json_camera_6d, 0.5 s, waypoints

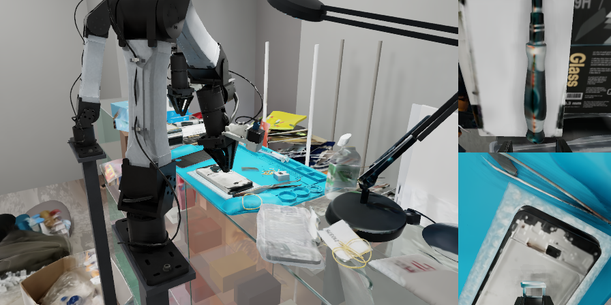R -5 34 840, 22 93 29, -48 36 -80, 14. L -171 -143 1219, -1 94 34, 54 29 -79, 33. Camera 371, 0 -94 -34
{"right": {"position": [-0.005, 0.034, 0.840], "rotation": [0.850, -0.043, -0.525, -0.477, 0.360, -0.802], "gripper": 0.014}, "left": {"position": [-0.171, -0.143, 1.219], "rotation": [0.844, -0.171, 0.508, 0.536, 0.294, -0.792], "gripper": 0.033}}

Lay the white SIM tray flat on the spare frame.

{"right": {"position": [-0.005, 0.050, 0.845], "rotation": [0.851, -0.044, -0.524, -0.477, 0.356, -0.804], "gripper": 0.011}, "left": {"position": [-0.171, -0.143, 1.219], "rotation": [0.844, -0.172, 0.508, 0.536, 0.293, -0.792], "gripper": 0.033}}
